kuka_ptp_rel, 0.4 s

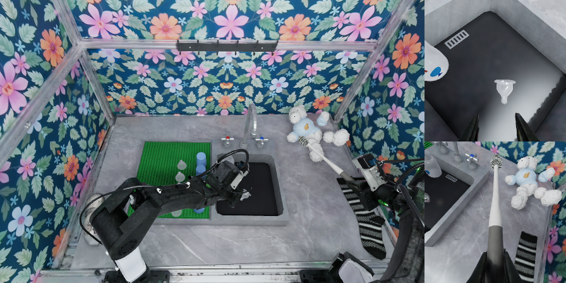R joints -42 50 53 -58 -42 -59, 231 -354 239, 74 23 -64, 44 -88 20, 19. L joints -48 97 53 -5 2 -5, 283 -14 82, 40 -50 -77, -71 -70 9, 40. Camera -116 86 856, 63 -2 -77, -1 -100 1

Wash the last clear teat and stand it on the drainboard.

R: GRIP(0.0)
L: PTP_REL {A1 -0.80, A2 1.73, A3 -2.02, A4 5.56, A5 0.16, A6 0.29}
L: GRIP(41.7)
